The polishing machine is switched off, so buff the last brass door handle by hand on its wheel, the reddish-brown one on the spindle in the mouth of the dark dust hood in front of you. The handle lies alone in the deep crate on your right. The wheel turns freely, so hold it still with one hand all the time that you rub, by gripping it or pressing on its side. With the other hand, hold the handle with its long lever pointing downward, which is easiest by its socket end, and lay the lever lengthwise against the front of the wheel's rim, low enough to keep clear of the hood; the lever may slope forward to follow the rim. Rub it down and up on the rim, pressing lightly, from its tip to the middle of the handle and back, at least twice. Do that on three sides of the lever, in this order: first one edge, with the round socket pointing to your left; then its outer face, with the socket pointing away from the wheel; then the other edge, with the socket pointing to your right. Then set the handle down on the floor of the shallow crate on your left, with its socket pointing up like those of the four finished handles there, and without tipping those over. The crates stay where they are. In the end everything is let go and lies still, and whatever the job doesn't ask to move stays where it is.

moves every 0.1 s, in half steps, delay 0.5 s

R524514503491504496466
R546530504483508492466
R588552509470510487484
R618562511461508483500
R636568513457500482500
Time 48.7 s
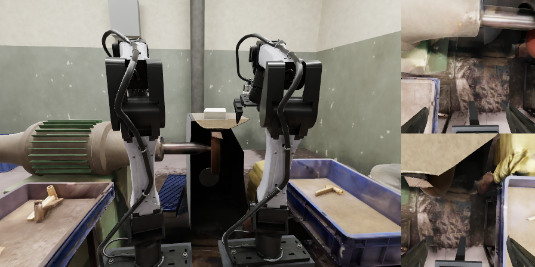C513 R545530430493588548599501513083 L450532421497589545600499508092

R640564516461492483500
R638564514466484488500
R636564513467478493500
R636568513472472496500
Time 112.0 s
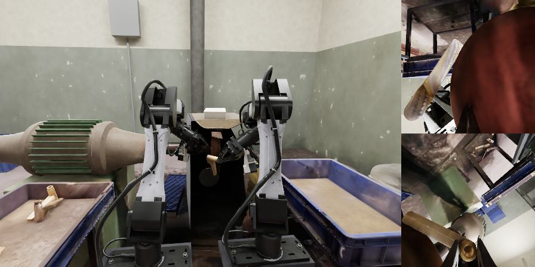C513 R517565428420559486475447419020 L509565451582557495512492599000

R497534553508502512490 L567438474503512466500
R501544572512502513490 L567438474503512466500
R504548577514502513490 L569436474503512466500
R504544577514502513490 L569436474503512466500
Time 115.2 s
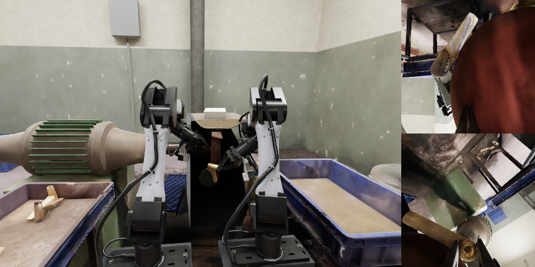C513 R518580438421559484476446419020 L509565451582557495512492599000

R498484536514506513490 L569436474503512466500
R498484536514506513490 L569436474503512466500
R499484534514506513490 L567436474503512466500
R497482534514506513490 L569436474503512466500
R497482534514506513490 L569436474503512466500
R495478515507506514490 L565452473500512471500
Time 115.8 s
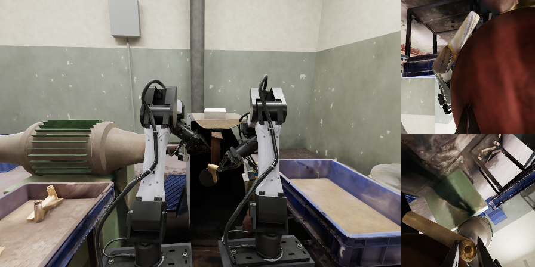C513 R518581438421559484476446419020 L509565451582557495512492599000

R491474496501506513490 L561466472497512477500
R490464490501504513490 L561466472497512477500
R489454483501504513490 L561466472497512475500
R486436470504504511490 L561464472497512475500
R484424460506504510490 L561464472497512475500
R481418455506504510490 L563462473499512475500
R479422457504504511490 L563462473499512475500
R479436465501502513490 L561462472497512475500
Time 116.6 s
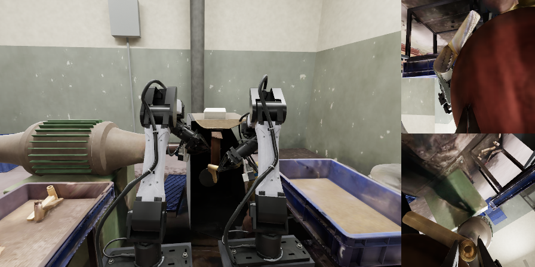C513 R518579437421559484476445420020 L509565451582557495512492599000

R479450473501502513490 L561462472497512475500
R489492465495500505490 L546466477499510477500
R496526452490500498490 L530470482500510480500
R489540438494494499490 L494476489507506487500
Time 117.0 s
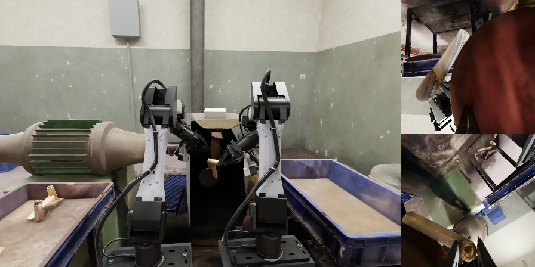C513 R518570431421560485475447419020 L509565451582557495512492599000

R483542427498488500490 L460482495511504494500
R469520418514476501490 L426448484542508515500
R456500409530466504490 L395416475575514539500
R442490401545452508490 L372386458597518562500
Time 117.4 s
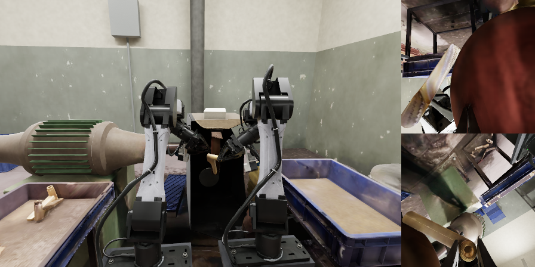C513 R517568427421559486475448419020 L509565450582557494513491599000

R434492398553446509490 L368376441606522576500
R425498402559438513490 L367394432598522587500
R418500406560432515490 L365414432590518595500
R407502427564426516490 L365418436585514600500
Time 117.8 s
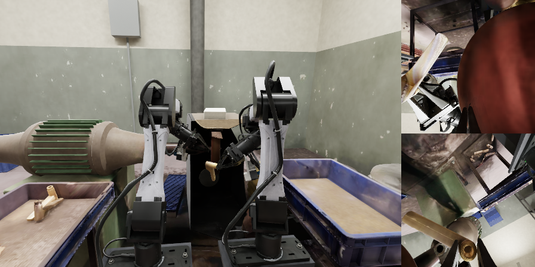C513 R512570416422561485485459410020 L501557448578563502519474595000

R401504440564422514490 L365412434581510606500
R378496457566418516490 L368404437579508607500
R361490470568416517490 L370398437576504611500
R349486471573416520490 L376396438572500612500
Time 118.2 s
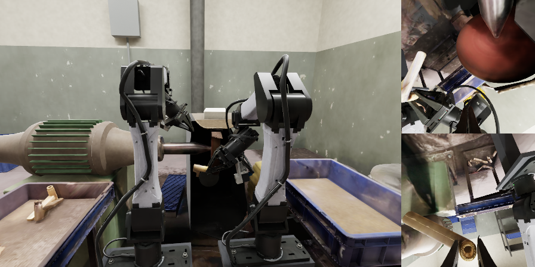C513 R500568404425564483519497402020 L485534436552577536544439566000

R342486472577418523490 L385394438567496615500
R345494458581420524490 L395390438559492617500
R344502456587420525490 L401386436554486620500
R347510452593424526490 L416404445540482607500
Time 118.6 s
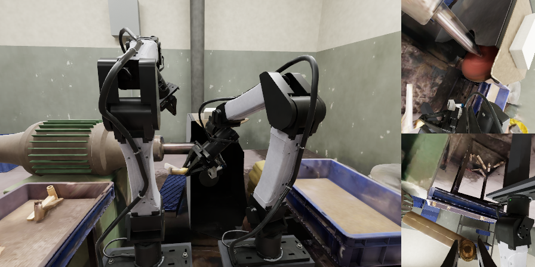C513 R481566399427564476555534423020 L472517427523570568572441536000

R347514450598426529490 L431424450527478594500
R351520449602430528490 L447448462515480573500
R353524450604434529490 L455470474506480557500
R361532453607440527490 L465488482500482537500
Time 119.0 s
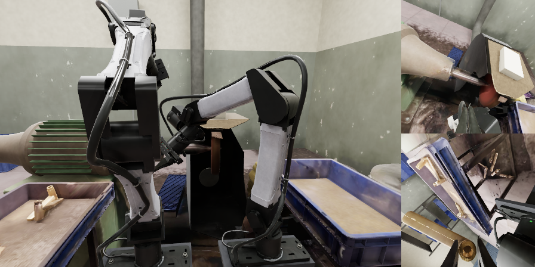C513 R452561393428563470569569477020 L459494418493535593596475516000

R364536458609446528490 L472498486497484522500
R373542464609452524490 L473504490497486514500
R376546469610458522490 L475504491498486510500
R388548478605468517490 L479504491498488508500
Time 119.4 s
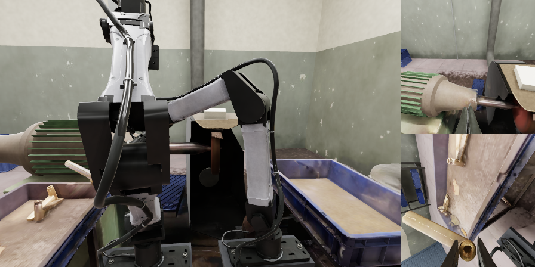C513 R426562382428563471551577540020 L454481412479512597597510520000

R395550485603474514490 L479504491499488506500
R409550495596482511490 L479504491499488506500
R416550500590488509490 L479504491499488506500
R431548506579496505490 L479504491499488506500
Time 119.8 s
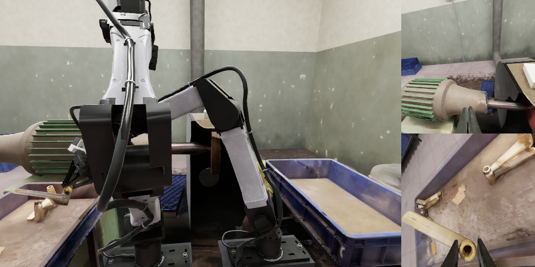C513 R401568371425563482516545588020 L453480411476510597596517522000

R441544508571500503490 L479504491499488506500
R465536511549502502490 L479504491499488506500
R481528512532504503490 L483502492499490506500
R493524515518506502490 L487500493499494504500
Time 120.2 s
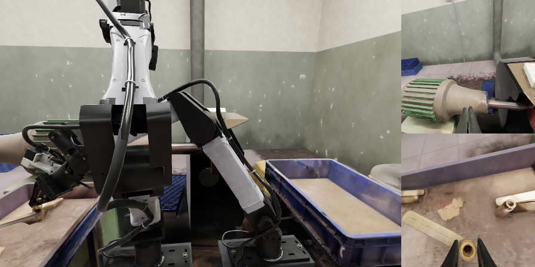C513 R386576366422563497499504600020 L453480411476510597596517522000

R497528512512506501490 L493500496
R502544509507506495490 L497500497
R509556508506506493490
R511566506504506491490
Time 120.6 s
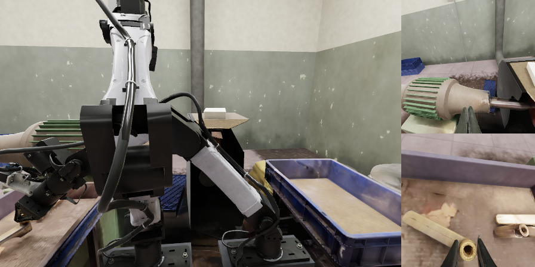C513 R381581365421561505494483598020 L451481410473510596595519525000

R513570505504504491490
R512566503502504492490
R512562501502504492490
R512552503502504492490
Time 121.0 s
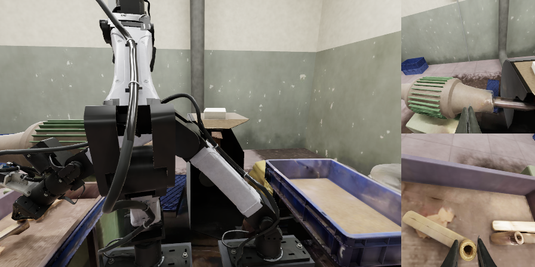C513 R379581366419558506493481598020 L450481410471510595594520526000

R512550503502506492490
R513550505502506490490
R513550505502506490490
R513548505502506490490
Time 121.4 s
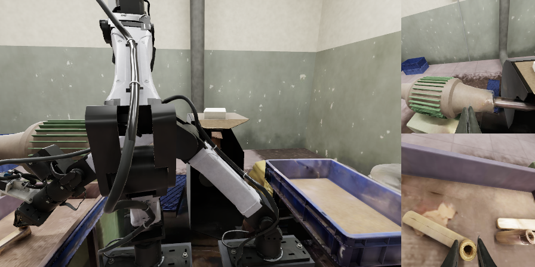C513 R380585365419558505492481598020 L450481410471510595594520527000

R513548505502506490490
R513548505502506490490
R513550505502506490490
R513548505502506490490
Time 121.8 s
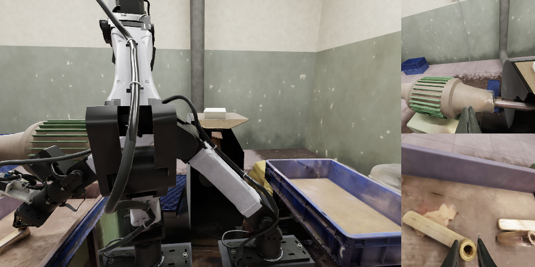C513 R380585365419558504492481598020 L450481410471510595594520527000

R513548505502506490490
R513548505502506490490
R513548505502506490490
R513548505502506490490
R513548505502506490490
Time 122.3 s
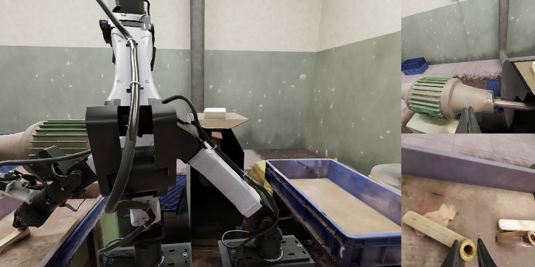C513 R380585365418558504492481598020 L450481410471510595594520526000

R513548505503506488490
R513548505503506488490
R513546505503506488490
R513546505503506488490
R513546505503506488490
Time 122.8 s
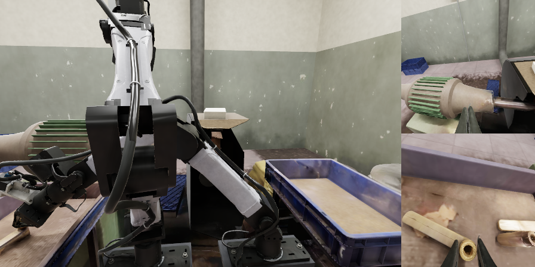C513 R379585365418557504492481598020 L450481410471510595594520526000

R513546505503506488490
R513546505503506488490
R513546507503506488490
R512544509502506490490
R498480502501502504531
R483416492500500518531
R483416492500500518523
R485416493501498516500
R493412492499498516500
R502408490499498514500
R517384489499498514500
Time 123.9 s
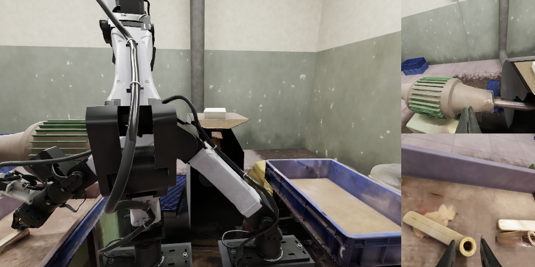C513 R379585365418557505493481598049 L450481410471510595594520526000

R529360490499500516500
R543340489501500516500
R552334487501500516500
R548354486499500514500
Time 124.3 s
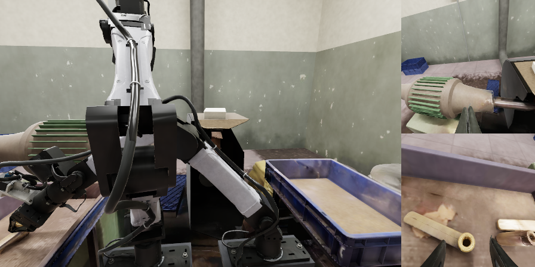C513 R380584365419558505493481598050 L450481410471510595594520526000

R541376489499500514500
R531410490499500512500
R523432491498500510500
R514446491498500508500
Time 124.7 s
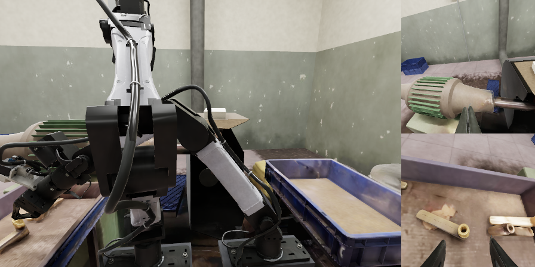C513 R387569365418557506493480598050 L450481410471510595594520526000

R512446490498498510500
R508444490499498512500
R508442490499498512500
R506438491499498512500
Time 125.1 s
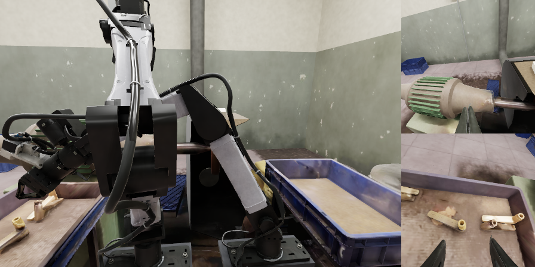C513 R391561364417556506493480598050 L450481410471510595594520526000

R506438491499498512500
R506436491499498514500
R506436491499498514500
R506438491499498512500
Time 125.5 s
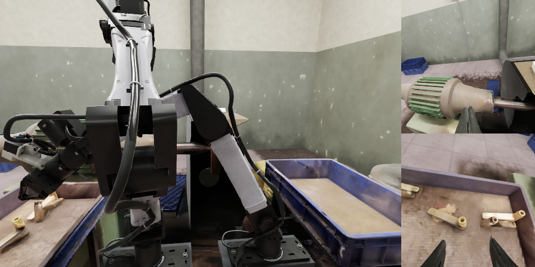C513 R391562364418557506493480598050 L450481410471510595594520526000

R504438491499498514500
R504436491499498514500
R504436491499498514500
R504436491499498514500
R504438491499498514500
R504438491499498514500
R504438491499498512500
R504436491499498514500
R504436491499498514500
R504436491499498514500
R504436491499498514500
R504436491499498514500
R504436491499498514500
R504436491499498514500
R504444491499498512500
R502466492498500508500
R501490496
hold
R498504500
hold
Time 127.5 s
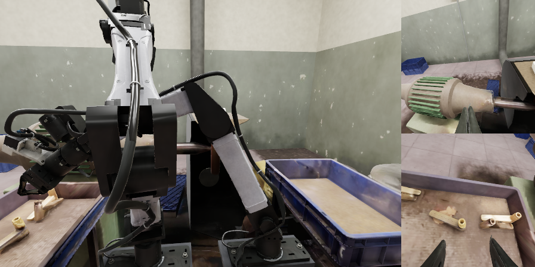C513 R392556364415553506494480598050 L450481410471510595594520526000

hold
hold
hold
hold
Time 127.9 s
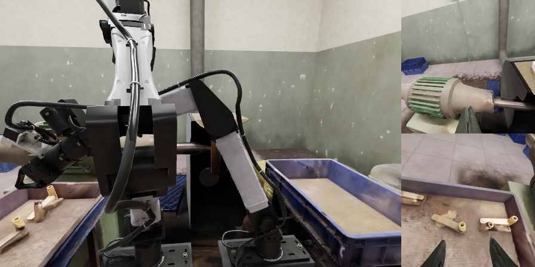C513 R392554363414552505494480598050 L450481410471510595594520526000

hold
hold
hold
hold
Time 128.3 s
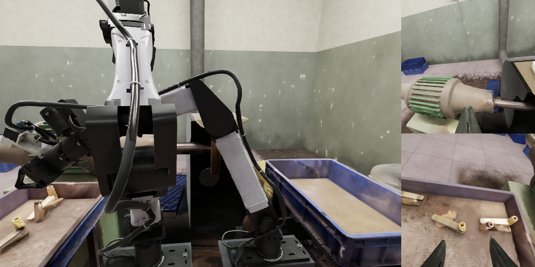C513 R392554363414552505494480598050 L450481410471510595594520526000

hold
hold
hold
hold
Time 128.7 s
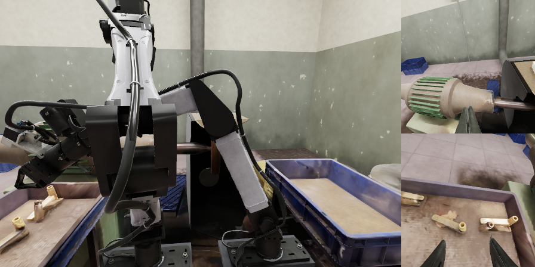C513 R392554363414551505494480598050 L450481410471510595594520526000

done
